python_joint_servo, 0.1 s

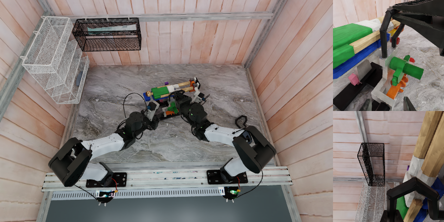R joints 38 85 35 50 12 89, 368 -59 223, 90 45 -1, 0 -1 -100, 8. L joints -42 79 30 34 1 0, 302 28 160, 70 -66 -27, -68 -73 0, 35. Camera -148 -5 966, 49 0 -87, -2 -100 -1
right.servo_j([0.662, 1.485, 0.610, 0.878, 0.207, 1.557])
right.gripper.move(0.008)
left.servo_j([-0.731, 1.374, 0.521, 0.594, 0.016, 0.007])
left.gripper.move(0.035)

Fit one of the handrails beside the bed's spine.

right.servo_j([0.663, 1.500, 0.586, 0.920, 0.209, 1.557])
right.gripper.move(0.000)
left.gripper.move(0.034)
